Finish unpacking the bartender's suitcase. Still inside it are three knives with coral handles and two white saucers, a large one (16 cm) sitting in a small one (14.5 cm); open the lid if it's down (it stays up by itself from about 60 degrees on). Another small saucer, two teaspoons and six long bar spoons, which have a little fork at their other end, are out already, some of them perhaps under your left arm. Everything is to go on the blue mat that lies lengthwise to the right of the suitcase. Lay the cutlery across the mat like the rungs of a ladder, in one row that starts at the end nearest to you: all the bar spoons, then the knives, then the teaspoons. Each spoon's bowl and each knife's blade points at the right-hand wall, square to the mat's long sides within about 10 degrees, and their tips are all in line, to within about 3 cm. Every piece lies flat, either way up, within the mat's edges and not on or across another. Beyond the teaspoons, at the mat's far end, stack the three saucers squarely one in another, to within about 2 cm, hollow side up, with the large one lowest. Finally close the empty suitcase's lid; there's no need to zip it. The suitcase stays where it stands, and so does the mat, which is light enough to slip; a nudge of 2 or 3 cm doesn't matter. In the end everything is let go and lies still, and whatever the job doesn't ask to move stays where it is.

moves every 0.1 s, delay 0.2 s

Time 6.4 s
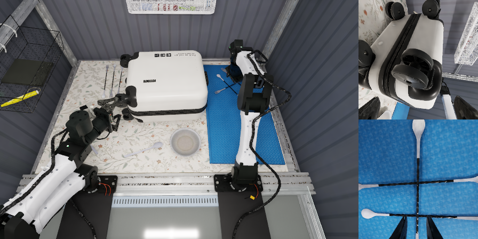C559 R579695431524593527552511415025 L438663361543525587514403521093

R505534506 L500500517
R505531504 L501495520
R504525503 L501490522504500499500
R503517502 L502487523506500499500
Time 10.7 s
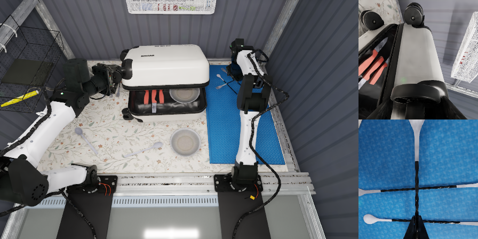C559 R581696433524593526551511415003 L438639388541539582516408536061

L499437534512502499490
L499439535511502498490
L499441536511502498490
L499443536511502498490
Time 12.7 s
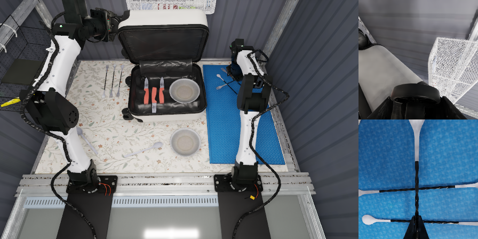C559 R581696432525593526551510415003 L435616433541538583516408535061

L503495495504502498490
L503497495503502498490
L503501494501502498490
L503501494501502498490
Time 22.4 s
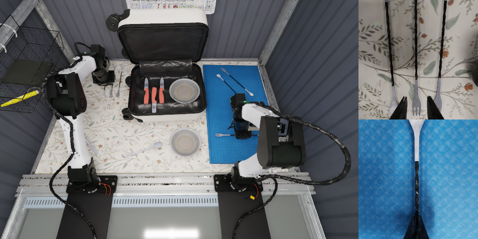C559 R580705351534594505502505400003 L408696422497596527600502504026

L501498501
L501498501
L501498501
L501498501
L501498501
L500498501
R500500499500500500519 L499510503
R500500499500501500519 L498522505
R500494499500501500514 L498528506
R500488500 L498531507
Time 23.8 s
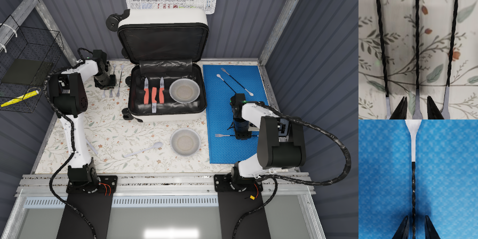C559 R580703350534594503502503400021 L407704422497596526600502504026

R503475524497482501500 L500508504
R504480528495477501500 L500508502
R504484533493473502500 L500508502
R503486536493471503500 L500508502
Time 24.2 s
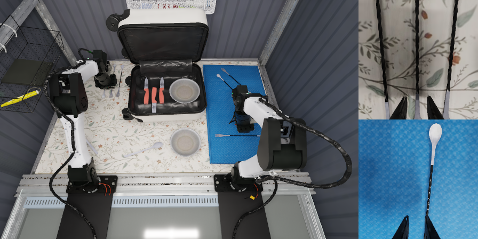C559 R580695356534594507512503401021 L407704423497596528600502504026

R502487540494470503500 L500508501500500500474
R502487541495470503500 L500505501500500500474
R502488542496469503500 L500503500499500500491
R502489543496469503500 L500503499499500499495
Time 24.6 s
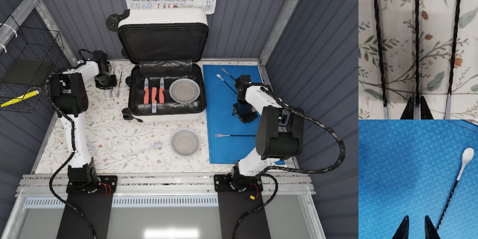C559 R582692367532594509537496407021 L407705424497596528600502504008

R501489543497469503500 L500503499499500500495
R501490544498469503500 L501503499499500500495
R500490543498469503500 L501496499
R500490543498469503500 L500489499
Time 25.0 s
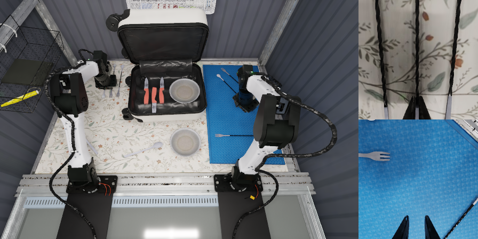C559 R582690380528595513562492422021 L407705424497596528600502504006

R500491543499469503500 L500476499
R500491542500469503500 L500463499
R500492540500469503500 L501465500
R500491540500469502500 L500471501
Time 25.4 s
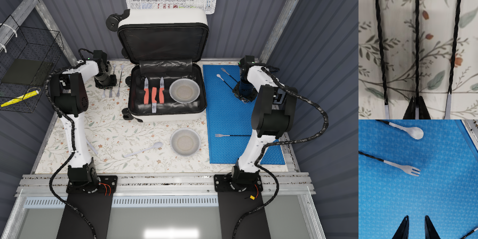C559 R583689393523596517582491443021 L407704424497596527600502504006

R500492540501468502500 L500479499
R500492539502468502500 L500481500
R500493538502469502500 L500480503503500500495
R500493538502469502500 L500480504504500500495
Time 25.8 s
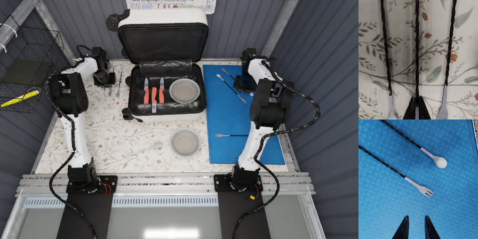C559 R583689405518596521594489469021 L407701423497597525600502504006

R500494538503469502500 L500480504504500500495
R500495536503468502500 L500481505504500500495
R501496534504468502500 L500482505504500500495
R501496533504468502500 L500485504504500500495
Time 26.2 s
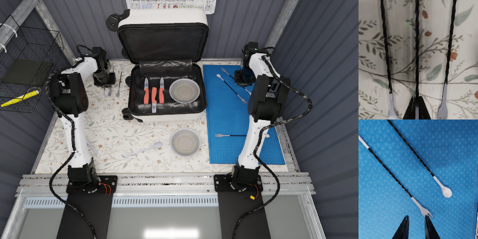C559 R583689416512596526599488497021 L407701423497597524600502504006

R500497532505468503500 L500491502
R500497531505468503500
R499499528506469503500 L500504499
R499500525506470503500 L500506499
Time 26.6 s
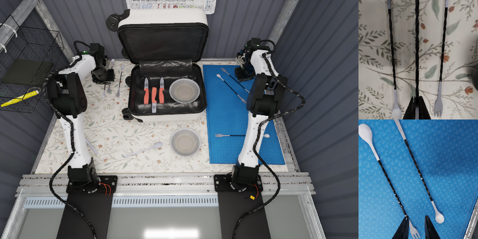C559 R584690426505595529596487525021 L407695424497596528600502504006

R497498517505477503500 L500505499
R497498515505480503500 L500505499
R497498513505482503500 L500505499
R498498514505484504500 L500505499
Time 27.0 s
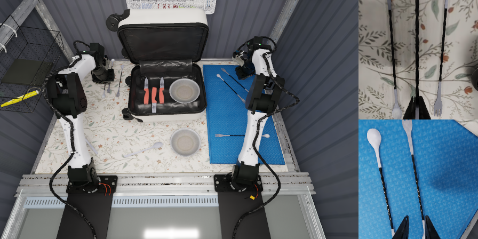C559 R585692432498595532587486547021 L407695424497596528600502504006

R499497511505488504500 L500505499
R499499508504492504500 L500505499
R498499506504495505500 L500505499
R498502507504497505500 L500504499
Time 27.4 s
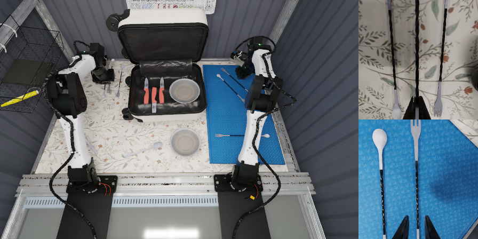C559 R585694434494594532580485558021 L407695424497596528600502504006

R498504507504498505500 L500504500
R499504507504498505500 L500503500
R499500508504498505500 L500502500
R499497509505498505500 L500502500
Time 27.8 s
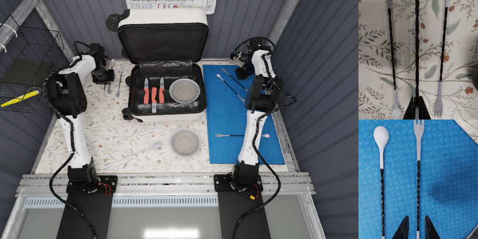C559 R584695434494595532579485559021 L407696424497596528600502504006

R499496508504498505500 L500502500
R499496508505498504500 L500502500
R499496508505498504500 L500502500
R500495508504499504500 L500502500
R500496505503499503500 L500502500
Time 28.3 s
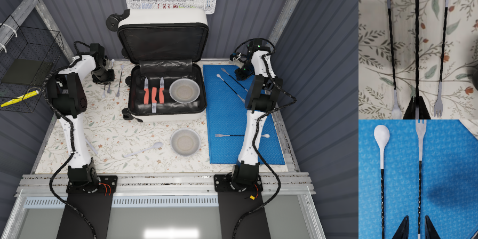C559 R584696435492594532579486560021 L407696424497596528600502504006

R499497503 L500502500
R499497502
R499498501
hold
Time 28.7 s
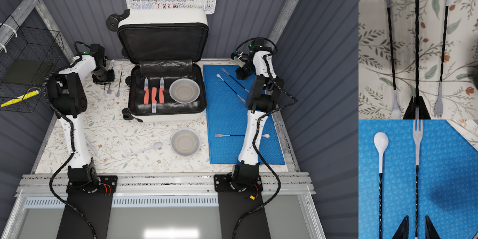C559 R584696436489593535579487560021 L407696424497596528600502504006

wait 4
R501510502500501499508
R502521505500501499508
R502528505499501500505
R501533503
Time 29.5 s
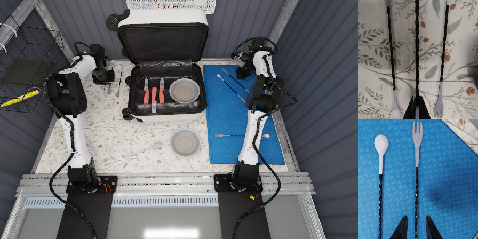C559 R584696437489593536579486560026 L407696424497596528600502504006

R500530501
R500524499
R500515499
R500511499
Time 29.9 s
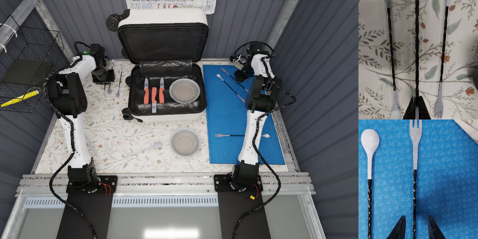C559 R584702438489593536579486560029 L407696424497596528600502504006

R500511498
R500511497
R500511497
R500511496
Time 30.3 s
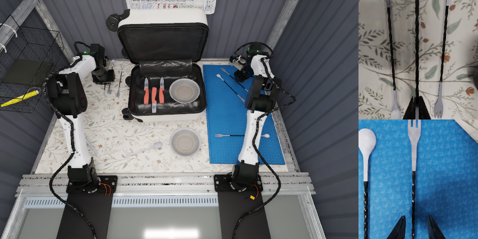C559 R585703439489592537579485560029 L407696424497596528600502504006

R500510496498501500471
R501508496498501500471
R501504499499501500489
hold
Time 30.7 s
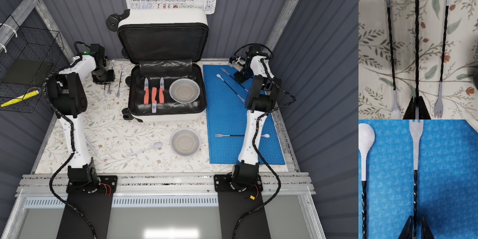C559 R584705438489593536579486560007 L407696424497596528600502504006

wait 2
R501494499
R500487499
R500474499
R500462498
R501465498
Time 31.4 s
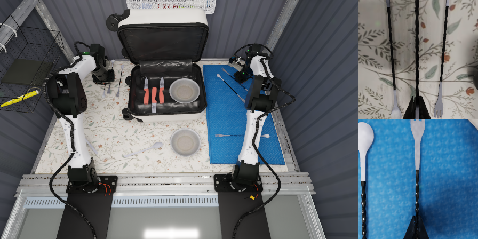C559 R584705438489593535579487560003 L407696424497596528600502504006

R501475497
R500489494
R500491495
R500490498
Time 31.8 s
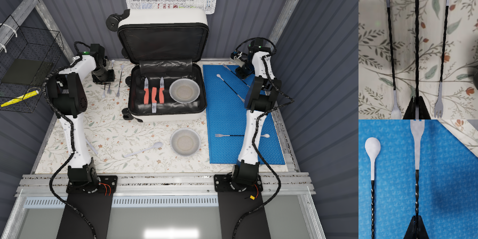C559 R585698439489593535579487559003 L407696424497596528600502504006

R500490500
R500489501
R501490501
R501493501
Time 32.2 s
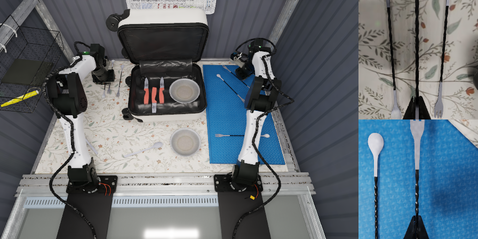C559 R584698438489593534579488560003 L407696424497596528600502504006

R500495500
R500495500
R500495500
R500495500
R500495500
R500496500
R500496500
R500496500
R500496500
R500496500
R500496500
hold
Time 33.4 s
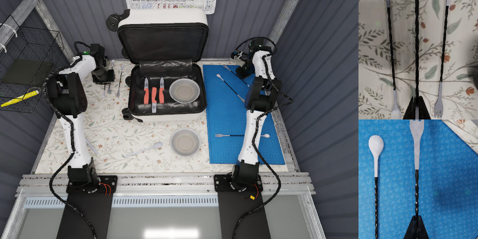C559 R585696438489593534579487560003 L407696424497596528600502504005

hold
hold
R500502500
hold
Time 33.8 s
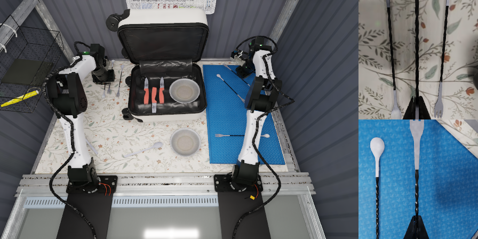C559 R585695438489593535579487559003 L407696424497596528600502504005

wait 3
R499501490499494500498
R498500480497489500498
R497498467497483501498
R497491464499480502498
R498489473501483502498
R497489475503482502498
